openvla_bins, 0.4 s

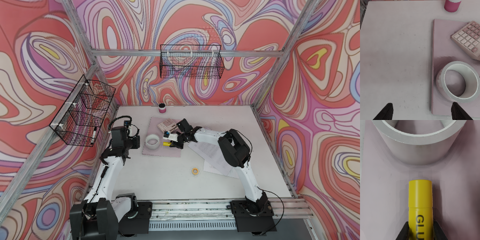R -58 160 962, -67 41 62, 8 -79 61, 24. L -266 103 825, -1 -15 99, 100 0 1, 64. Camera 873, 1 -63 -78

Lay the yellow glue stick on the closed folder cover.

128 128 128 128 128 127 147 128 128 128 128 128 128 170
